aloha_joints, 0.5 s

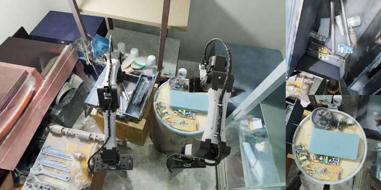R joints -14 77 99 -83 -5 -11, 280 -252 455, 50 -3 -87, -3 -100 1, 93. L joints -3 142 140 -89 -2 -8, 468 182 236, -2 4 -100, 9 -99 -4, 19. Camera -184 31 1135, 53 0 -85, -3 -100 -1
[-0.047, 2.473, 2.440, -1.560, -0.034, -0.144, 0.20, -0.239, 1.349, 1.731, -1.441, -0.092, -0.188, 1.00]

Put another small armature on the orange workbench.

[0.106, 2.109, 1.786, -1.317, -0.004, -0.256, 0.07, -0.239, 1.349, 1.731, -1.441, -0.092, -0.188, 1.00]
